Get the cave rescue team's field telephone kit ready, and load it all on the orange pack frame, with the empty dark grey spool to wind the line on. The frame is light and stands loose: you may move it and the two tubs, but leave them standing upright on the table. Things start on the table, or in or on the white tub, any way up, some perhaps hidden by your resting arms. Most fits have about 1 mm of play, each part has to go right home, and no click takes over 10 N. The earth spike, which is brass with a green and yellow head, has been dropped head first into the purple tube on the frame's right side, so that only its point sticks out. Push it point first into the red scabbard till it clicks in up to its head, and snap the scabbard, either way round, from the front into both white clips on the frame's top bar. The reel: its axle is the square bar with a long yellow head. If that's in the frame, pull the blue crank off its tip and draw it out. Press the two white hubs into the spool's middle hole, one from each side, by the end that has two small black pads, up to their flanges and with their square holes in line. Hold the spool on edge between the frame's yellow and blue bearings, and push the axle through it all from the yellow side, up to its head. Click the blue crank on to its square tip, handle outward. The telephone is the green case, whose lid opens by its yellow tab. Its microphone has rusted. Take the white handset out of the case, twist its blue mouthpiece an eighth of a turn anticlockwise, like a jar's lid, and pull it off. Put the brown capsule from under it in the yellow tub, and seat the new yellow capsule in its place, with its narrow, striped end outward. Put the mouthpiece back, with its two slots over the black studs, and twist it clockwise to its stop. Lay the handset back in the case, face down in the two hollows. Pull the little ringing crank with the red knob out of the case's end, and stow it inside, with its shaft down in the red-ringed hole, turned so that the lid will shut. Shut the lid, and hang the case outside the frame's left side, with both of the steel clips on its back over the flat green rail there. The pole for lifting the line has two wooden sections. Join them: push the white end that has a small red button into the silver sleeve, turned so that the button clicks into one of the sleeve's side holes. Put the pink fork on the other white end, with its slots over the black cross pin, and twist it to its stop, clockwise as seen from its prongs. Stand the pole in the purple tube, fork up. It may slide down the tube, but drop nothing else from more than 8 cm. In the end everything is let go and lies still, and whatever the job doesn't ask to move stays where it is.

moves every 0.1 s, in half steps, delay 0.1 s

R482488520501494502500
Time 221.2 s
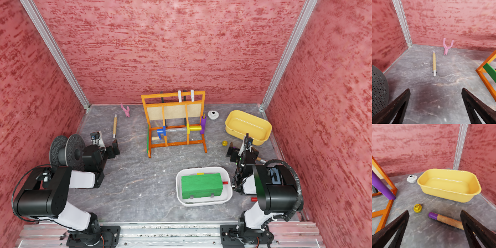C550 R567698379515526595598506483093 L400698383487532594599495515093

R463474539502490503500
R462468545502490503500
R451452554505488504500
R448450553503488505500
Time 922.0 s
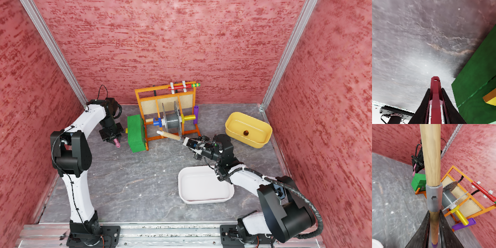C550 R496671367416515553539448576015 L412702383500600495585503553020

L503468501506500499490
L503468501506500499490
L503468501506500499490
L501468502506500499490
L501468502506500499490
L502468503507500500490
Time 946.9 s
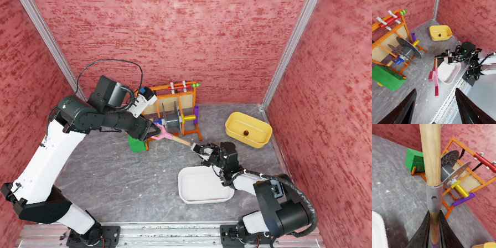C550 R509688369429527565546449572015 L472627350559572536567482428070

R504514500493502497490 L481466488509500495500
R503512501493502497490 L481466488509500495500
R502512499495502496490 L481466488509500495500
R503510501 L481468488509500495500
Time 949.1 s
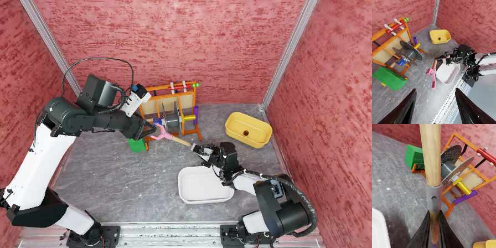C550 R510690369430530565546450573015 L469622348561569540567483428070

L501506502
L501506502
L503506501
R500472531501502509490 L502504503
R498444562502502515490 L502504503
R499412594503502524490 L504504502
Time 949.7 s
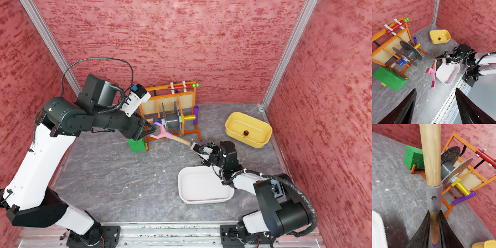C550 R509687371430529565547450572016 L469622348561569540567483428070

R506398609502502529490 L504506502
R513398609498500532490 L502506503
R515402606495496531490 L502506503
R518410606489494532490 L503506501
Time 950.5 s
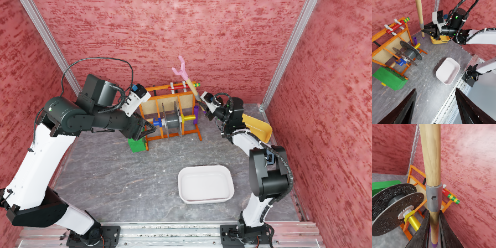C550 R514650412427503568562462568016 L469622348561569540567483428070

R507484611440482544490 L504506502
R500520580442484536490 L502506503
R494544555451488528490 L502506503
R488566531461490517490 L504506502
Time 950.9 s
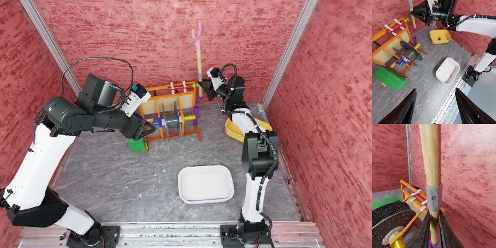C550 R515642431422500563562487577016 L469622348561569540567483428070

R486570520474494511490 L504506502
R490552511483496506490 L502506503
R492530502490498504490 L504506502
R496514500 L504506502
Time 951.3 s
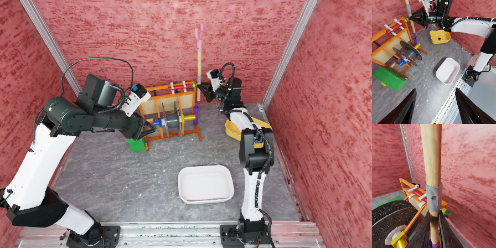C550 R514650434421504561561500579015 L469622348561569540567483428070

R497512499 L502506503
R497512499 L502506503
R497512499 L504506502
R497512499 L504506502
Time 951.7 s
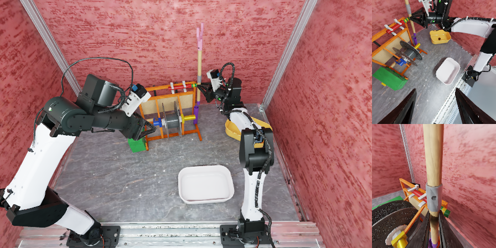C550 R514650434421504561561500579015 L469622348561569540567483428070

R497512499 L504506502
R497512499 L504506502
R497512499 L504506502
R497512499 L502506503
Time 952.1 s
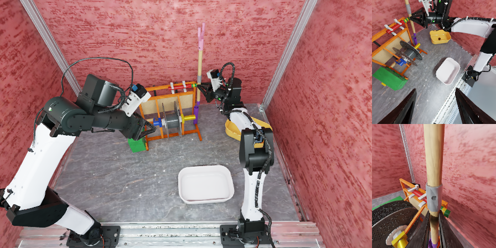C550 R514650434421504561561501579015 L469622348561569540567483428070

R497512499 L501504502
R497512499 L501504502
R497512499
R497510499
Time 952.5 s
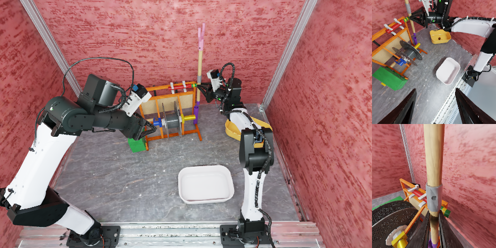C550 R514650434421503561561501579015 L469622348561569540567483428070

R497506499
R499506498
R497506499
R499506498
R499504498
R499504498
R497504499
R497504499
R499504498
R499504498
R497504499
R497504499
hold
R494508499500496500490
R491512496502494499490
R491512496502494499490
R488512496502492499490
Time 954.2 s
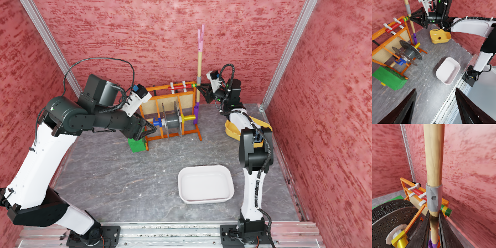C550 R513652434420504560560501580015 L469622348561569539567482428070

R487510494502492499490
R489510493502492499490
R492506495
R496500498
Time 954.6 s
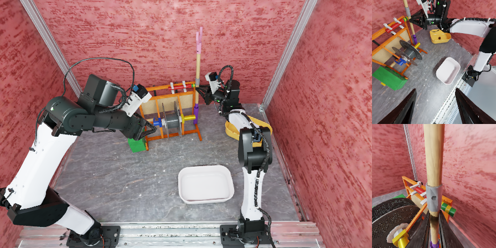C550 R512654434418504557557502582015 L469622348561569539567482428070

hold
hold
hold
hold
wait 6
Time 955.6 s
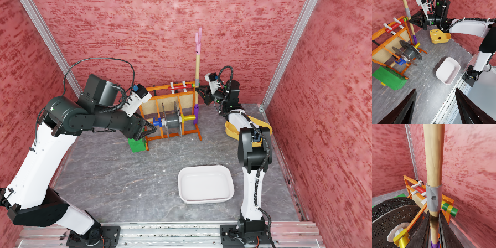C550 R512654433417504556556501583015 L469622348561569539567482428070

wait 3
R501504502
R503514505497500499490
R501520506
R501522506
R502524503
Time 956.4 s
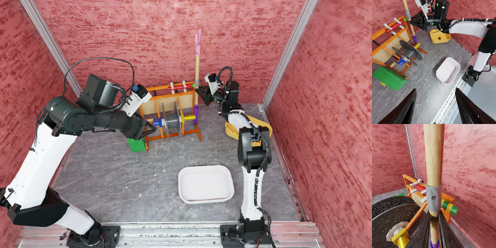C550 R511657434417505556556502583015 L469622348561569539567482428070

R504522500501498502490
R504530495504498502490
R504540495504496502490
R503554493504496502490
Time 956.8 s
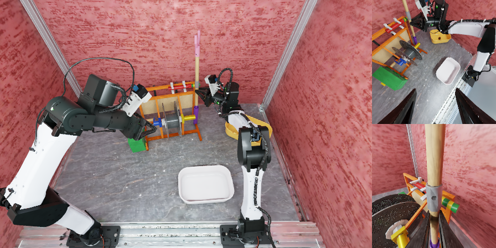C550 R512658434416504554554501584016 L469622348561569539567482428070

R501566494501496502490
R503574493501496502490
R503574493
R503568493
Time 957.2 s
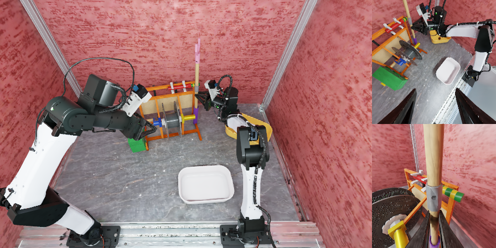C550 R511666433415502552552499585016 L469622348561569539567482428070

R503558493500498500490
R505542492
R505540492
R503548493
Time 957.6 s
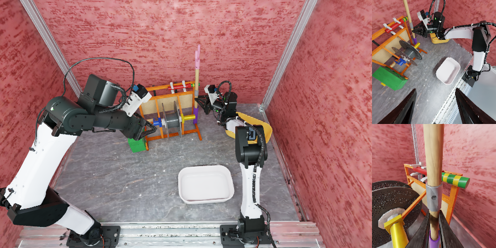C550 R512671433414501551551498586016 L469622348561569539567482428070

R504554495
R504556495
R501562494
R501568494495500496490
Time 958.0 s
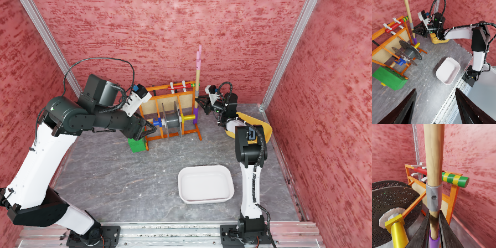C550 R512671433414499550550498586016 L469622348561569539567482428070

R500570496495500496490
R500572496493500497490
R500574496492500495490
R500574496491500494490
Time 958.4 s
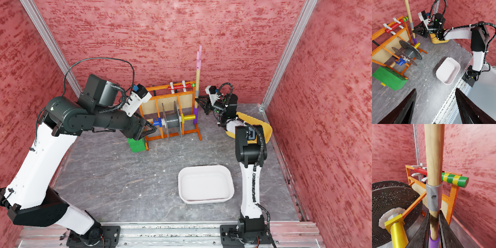C550 R512671433413497550550498587015 L469622348561569539567482428070

R500574496491500494490
R500574496491500494490
R500574496491500494490
R500574496491500494490
R500574496491500494490
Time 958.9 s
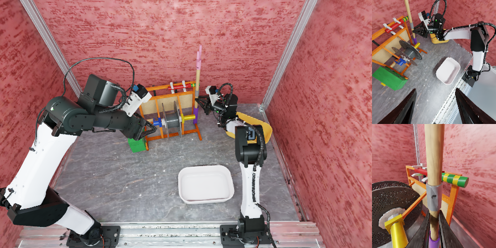C550 R512671433413497550550498587015 L469622348561569539567482428070

R500574496491500494490
R500574496491500494490
R500574496491502494490
R500574496490502492490
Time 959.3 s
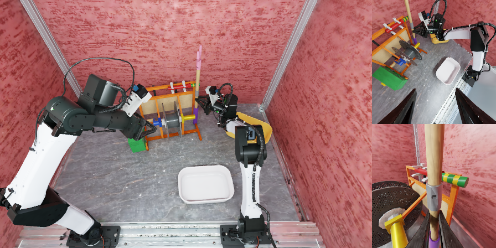C550 R512671433413496550550498587015 L469622348561569539567482428070

R500574496490502492490
R501574497490502492490
R500574496490500492490
R500500500500500500490
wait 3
R500510500
R500518500496498500490
R499528503
R500534504493500500490
R499536503493500500490
R499542506493502500490
R499548506493502500490
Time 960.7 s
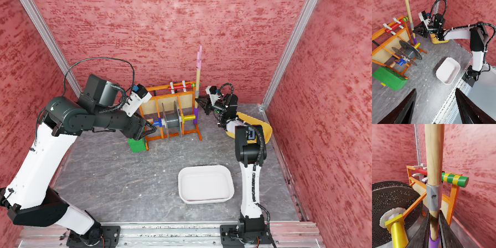C550 R512671433413496549549498587015 L469622348561569539567482428070

R497554507492502498490
R497556507492502498490
R498558508491502496490
R500564507489502497490
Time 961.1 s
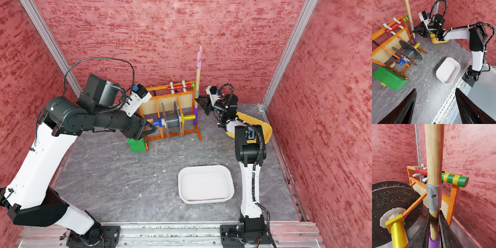C550 R512671433412495548548498588015 L469622348561569539567482428070

R499564506489504497490
R499562506491504496490
R499562506490504495490
R499562506490504495490
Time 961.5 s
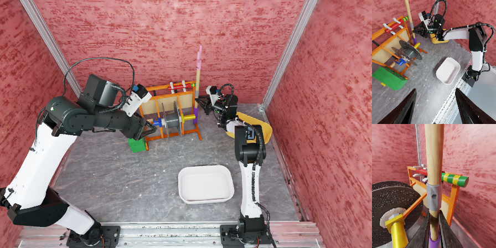C550 R512671433412494548548498588015 L469622348561569539567482428070

R499562506490504495490
R499562506488504496490
R499562506488504496490
R499562506490504495490
R499562506490504495490
R499562506488504496490
R499562506490504495490
R499564506488504496490
R499562506488504496490
R500500500500500500490
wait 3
R500502500500500500525
R500502500500500500525
R500502500500500500519
R500504500
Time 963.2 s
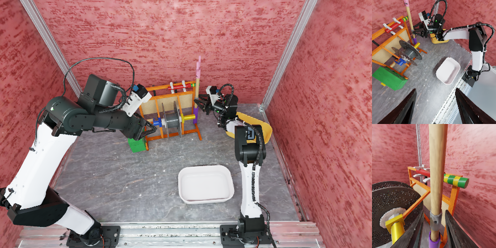C550 R512670433412494547548497588038 L469622348561569539567482428070

R501506502
R501506502
R501506502
R501506502
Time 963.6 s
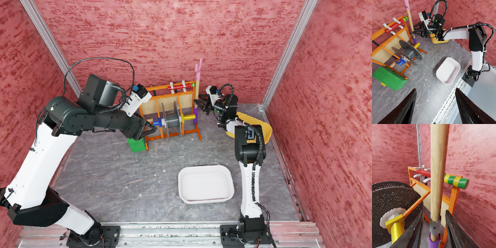C550 R512670433412494547547496588039 L469622348561569539567482428070

R510508496
R518508491
R525508487
R529510482
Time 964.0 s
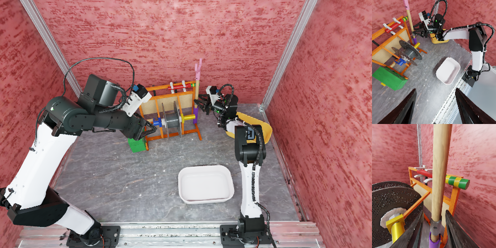C550 R512670432412494546547496588039 L469622348561569539567482428070

R528510485
R524502490
R515492491
R511492491
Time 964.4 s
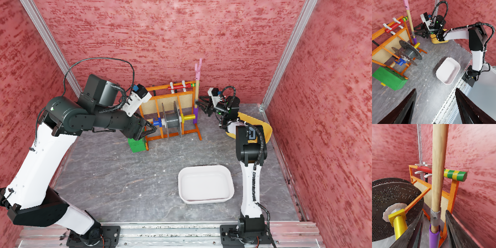C550 R514672432412494546547496588039 L469622348561569539567482428070

R511494491
R511494491
R522494486
R531496481
R536496478
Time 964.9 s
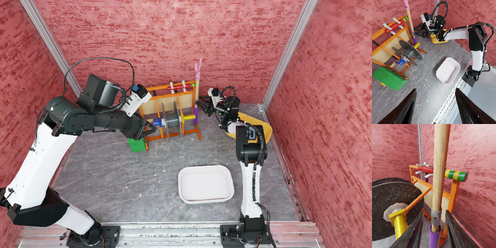C550 R514673431411494546546496589039 L469622348561569539567482428070

R533486482
R528476481
R525470480
R524470478
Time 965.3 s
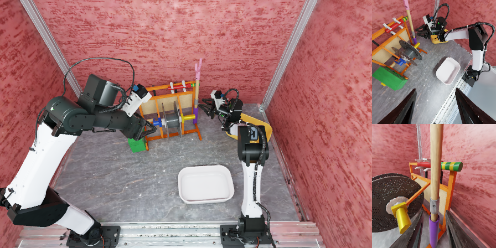C550 R518676430412495547547498588039 L469622348561569539567482428070

R526468477
R525464480
R519462481
R514464484
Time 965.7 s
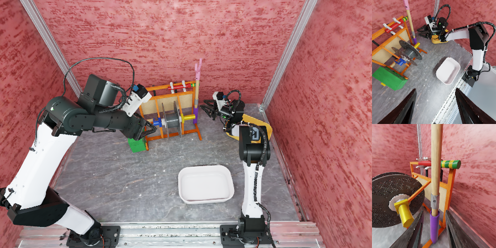C550 R520676429412495546547498588039 L469622348561569539567482428070

R512468485
R511470487
R511470487
R511470487
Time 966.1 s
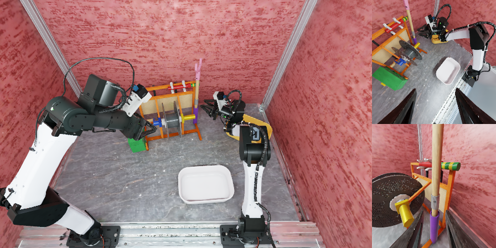C550 R521676428411495546546497589039 L469622348561569539567482428070

R511470487
R511470487
R511470491
R509480495
R503496498
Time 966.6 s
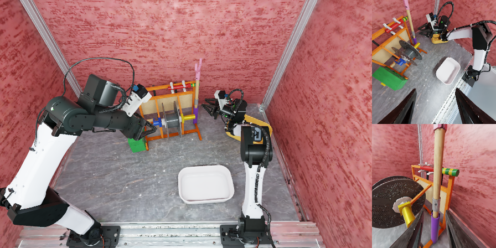C550 R522672427412494547547496588039 L469622348561569539567482428070

R502508499
R500510500
R500510500
R500510500
R500510500
R500510500
R500510500
R500508500
R500508500
R500506500
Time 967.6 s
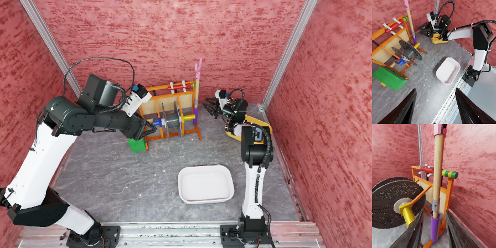C550 R522671427412494547547497588039 L469622348561569539567482428070

R500506500
R501504502
hold
hold
hold
R501504502
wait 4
R498468497497502499500
R496432493497504499500
R494392487496506498500
R493364485499508498500
R490360487499510498500
